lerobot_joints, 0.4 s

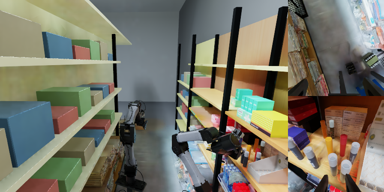R joints -120 45 73 -77 -65 -46, 76 -411 96, 65 -69 -32, -73 -68 -1, 30. L joints 13 76 99 -85 6 12, 270 278 43, 47 1 -88, 0 -100 -1, 92. Camera -841 -213 574, 91 37 -21, 38 -93 0
{"right_j1.pos": -119.9, "right_j2.pos": 45.2, "right_j3.pos": 73.2, "right_j4.pos": -77.3, "right_j5.pos": -64.7, "right_j6.pos": -46.3, "right_grip.pos": 33, "left_j1.pos": 13.1, "left_j2.pos": 75.9, "left_j3.pos": 99.4, "left_j4.pos": -85.2, "left_j5.pos": 6.1, "left_j6.pos": 11.8, "left_grip.pos": 100}

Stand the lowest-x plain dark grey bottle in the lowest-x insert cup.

{"right_j1.pos": -111.7, "right_j2.pos": 42.5, "right_j3.pos": 67.6, "right_j4.pos": -60.9, "right_j5.pos": -55.4, "right_j6.pos": -31.4, "right_grip.pos": 33, "left_j1.pos": 13.1, "left_j2.pos": 75.9, "left_j3.pos": 99.4, "left_j4.pos": -85.2, "left_j5.pos": 6.1, "left_j6.pos": 11.8, "left_grip.pos": 100}
